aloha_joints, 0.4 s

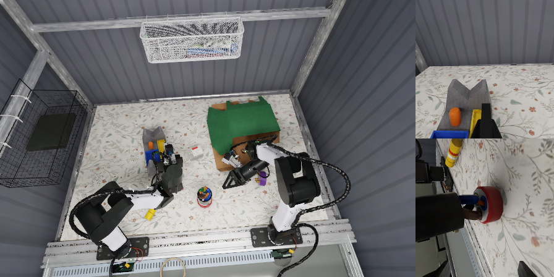R joints 10 103 55 -65 -57 -33, 198 -128 75, -35 79 -50, 31 -41 -86, 61. L joints -49 99 35 54 -62 -1, 357 118 150, 97 22 -8, 21 -97 -15, 8. Camera -87 -37 962, 51 -2 -86, -7 -100 -1
[-0.862, 1.730, 0.610, 0.949, -1.079, -0.014, 0.08, 0.174, 1.797, 0.962, -1.128, -0.992, -0.577, 0.65]

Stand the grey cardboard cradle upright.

[-0.860, 1.745, 0.602, 1.128, -1.120, -0.014, 0.00, 0.174, 1.797, 0.962, -1.128, -0.992, -0.577, 0.64]
